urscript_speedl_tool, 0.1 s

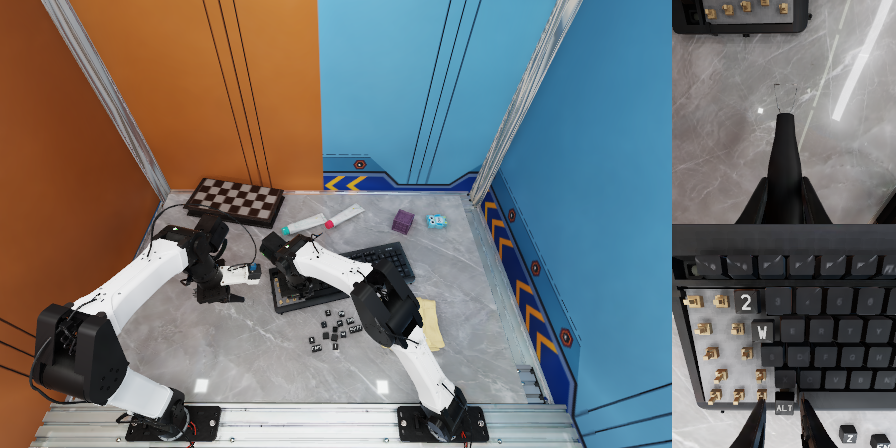R -99 840 440, -3 99 15, 97 -1 25, 26. L -281 760 389, 9 100 3, 23 1 -97, 23. Camera 885, 0 77 64, 100 0 0

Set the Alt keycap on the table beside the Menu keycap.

speedl(in_tool([-0.002, -0.003, 0.010, -0.02, -0.02, 0.00]), a=5) # right
rq_move(188) # right
speedl(in_tool([0.000, 0.000, 0.000, 0.00, 0.00, 0.00]), a=5) # left
rq_move(255) # left
